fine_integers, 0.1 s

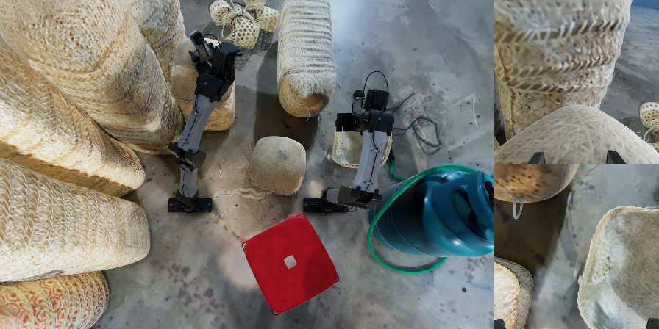R 270 -348 299, 44 2 -90, 0 -100 -2, 92. L 464 228 474, 77 61 -17, 63 -76 12, 42. Camera -218 49 1237, 32 0 -95, 0 -100 0
26973,-34765,29922,-30449,-14,-7033,9220,46425,22786,47374,-19975,-8387,-17604,4172

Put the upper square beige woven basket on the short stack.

26982,-34766,29933,-30447,-14,-7042,9220,48662,22641,43235,-20677,-7975,-16631,0
